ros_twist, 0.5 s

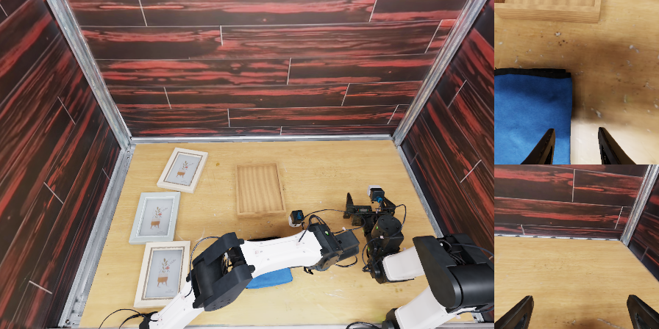R 380 -304 120, 99 -10 -12, -9 -99 9, 90. L 232 -68 62, 47 18 -86, 18 -98 -10, 41. Camera -107 69 882, 63 0 -77, -1 -100 0

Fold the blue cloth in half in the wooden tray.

right_twist: {linear: {x: 0.000, y: 0.000, z: 0.000}, angular: {x: 0.00, y: 0.00, z: 0.00}}
right_gripper: {position: 0.090}
left_twist: {linear: {x: 0.000, y: 0.000, z: 0.000}, angular: {x: 0.01, y: -0.01, z: 0.00}}
left_gripper: {position: 0.040}
